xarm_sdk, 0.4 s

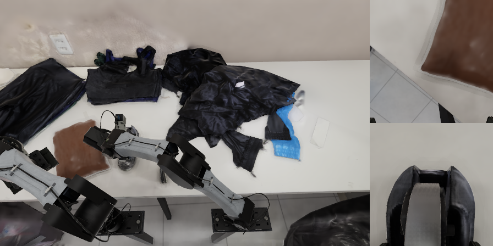R 310 215 72, 63 4 -78, 3 -100 -2, 65. L 134 445 194, 25 21 -95, 67 -75 1, 91. Camera -120 -30 865, 54 0 -84, -2 -100 -1
right.set_servo_cartesian([309.7, 215.1, 71.7, -178.7, -38.9, 1.1])
right.set_gripper_position(601)
left.set_servo_cartesian([134.5, 444.6, 194.3, 179.5, -18.9, 41.9])
left.set_gripper_position(840)

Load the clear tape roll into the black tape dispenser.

right.set_servo_cartesian([310.1, 217.3, 75.8, -178.2, -38.8, 1.2])
right.set_gripper_position(642)
left.set_gripper_position(850)
